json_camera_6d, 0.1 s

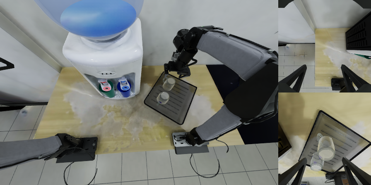R 206 -102 529, -5 41 91, 100 7 2, 92. L -489 -92 285, -5 -9 99, 100 -1 5, 92. Camera 563, 3 -42 -91
{"right": {"position": [0.206, -0.102, 0.529], "rotation": [0.055, -0.908, 0.415, 0.997, 0.069, 0.019], "gripper": 0.092}, "left": {"position": [-0.489, -0.092, 0.285], "rotation": [-0.008, -0.996, -0.086, 0.999, -0.012, 0.052], "gripper": 0.092}}

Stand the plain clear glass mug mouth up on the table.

{"right": {"position": [0.208, -0.097, 0.529], "rotation": [0.055, -0.898, 0.436, 0.998, 0.066, 0.011], "gripper": 0.092}, "left": {"position": [-0.489, -0.092, 0.285], "rotation": [-0.008, -0.996, -0.086, 0.999, -0.012, 0.052], "gripper": 0.092}}
